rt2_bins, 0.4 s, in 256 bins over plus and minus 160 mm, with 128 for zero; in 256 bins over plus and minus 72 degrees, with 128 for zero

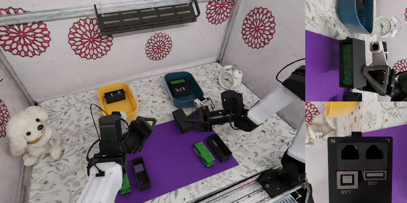R 309 -67 76, 37 89 -29, -3 -30 -95, 41. L 281 114 153, 48 -80 -36, -3 -43 90, 68. Camera -80 239 651, 67 -25 -69, -36 -93 0

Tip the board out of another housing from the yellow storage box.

0 130 135 119 105 129 127 255 127 127 128 128 128 127 65
